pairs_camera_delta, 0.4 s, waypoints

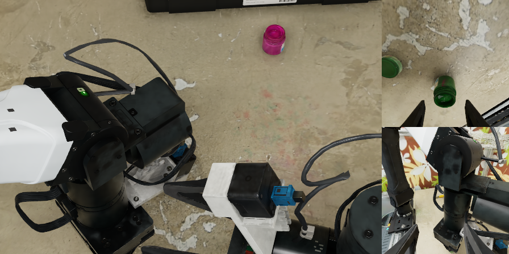R -20 83 533, -96 -22 19, 29 -80 52, 60. L -93 128 704, 0 54 84, 62 66 -42, 51. Camera 716, 0 -54 -84

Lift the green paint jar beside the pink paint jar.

R: grip=-1 | L: position x=+1 y=+5 z=+9 rotation rx=-0.6 ry=-0.6 rz=+0.3 grip=+1
